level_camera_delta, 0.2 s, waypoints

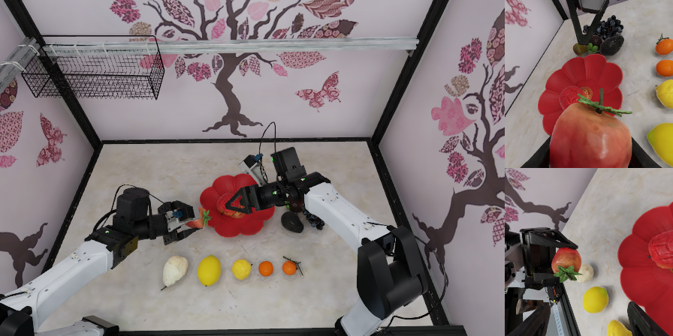R -43 682 437, -86 51 5, 44 69 57, 76. L -159 720 412, 76 47 45, 27 39 -88, 53. Camera 889, 0 77 64, 100 0 0

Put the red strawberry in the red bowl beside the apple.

R476480487489488510501 L510474503511498499481
